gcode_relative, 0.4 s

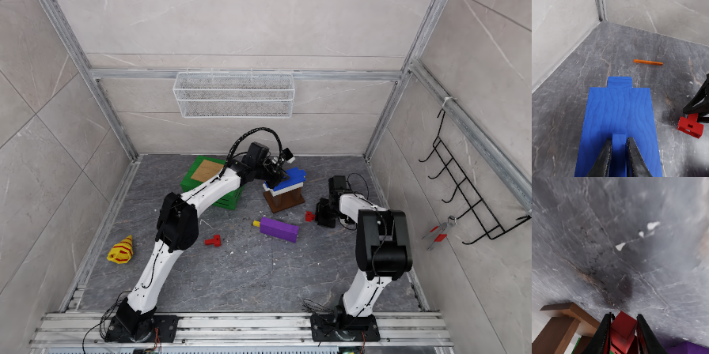R 371 -272 34, 31 23 -92, -95 17 -27, 20. L 487 -145 150, 33 -75 -57, -92 -39 0, 12. Camera -138 -54 877, 65 -1 -76, -1 -100 1

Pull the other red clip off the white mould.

T1 G91 G1 X-0.1 Y0.0 Z-6.9 A0.0 B0.0 C0.0 S7.4
T2 G91 G1 X0.0 Y0.0 Z0.0 A0.0 B0.0 C0.0 S5.5
